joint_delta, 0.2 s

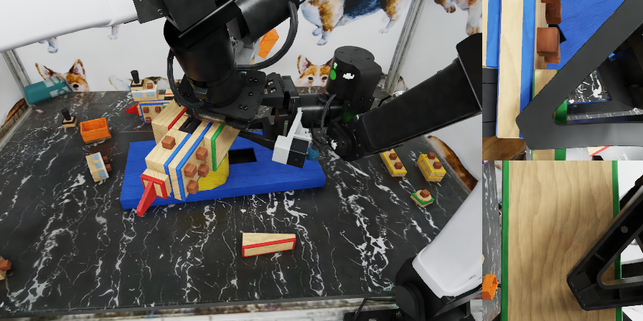R joints 16 88 36 58 -76 -88, 261 -51 230, -6 100 2, -6 -2 100, 64. L joints -65 105 112 -74 -21 -36, 225 -43 245, 48 -18 -86, -40 -92 -3, 40. Camera -158 -35 505, 74 -4 -67, -6 -100 0

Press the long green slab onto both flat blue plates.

R500500500500500500460 L506497499501507511499
